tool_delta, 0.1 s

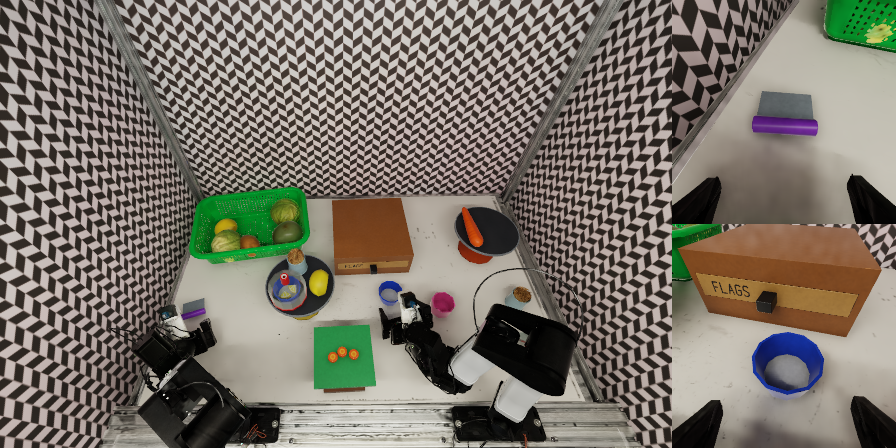R 157 841 383, -25 36 90, 96 -2 27, 93. L -415 849 327, -26 60 75, 93 -5 36, 90. Camera 892, -1 77 63, 100 2 0

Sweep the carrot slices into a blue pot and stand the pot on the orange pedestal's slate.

R506501499500502502501 L524498498498514508501
